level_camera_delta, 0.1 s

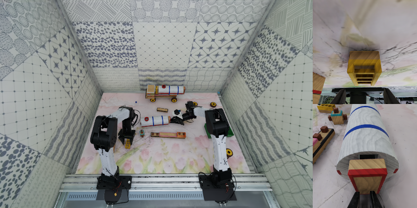R 126 875 532, -91 42 -8, -9 0 100, 13. L -196 848 340, -5 87 -49, 100 0 -10, 50. Camera 894, 0 78 63, 100 0 0

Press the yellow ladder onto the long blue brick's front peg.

R500500500500500500499 L500499497498500500499
